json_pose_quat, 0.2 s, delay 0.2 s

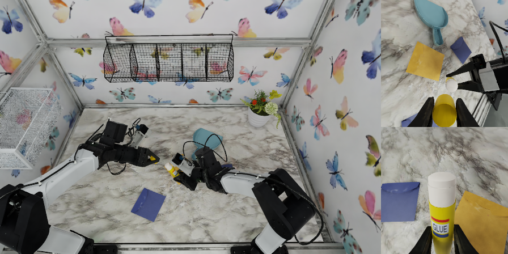R 275 -6 80, 27 76 -59, 92 -38 -7, 24. L 301 81 170, 22 -74 -63, -51 -64 57, 25. Camera -126 -58 876, 64 0 -77, 0 -100 0
{"right": {"position": [0.275, -0.006, 0.080], "rotation": [0.276, -0.748, -0.486, -0.357], "gripper": 0.024}, "left": {"position": [0.301, 0.081, 0.170], "rotation": [0.371, 0.882, -0.200, 0.212], "gripper": 0.025}}

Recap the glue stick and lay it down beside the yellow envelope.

{"right": {"gripper": 0.000}, "left": {"position": [0.305, 0.064, 0.165], "rotation": [0.376, 0.880, -0.195, 0.215], "gripper": 0.000}}
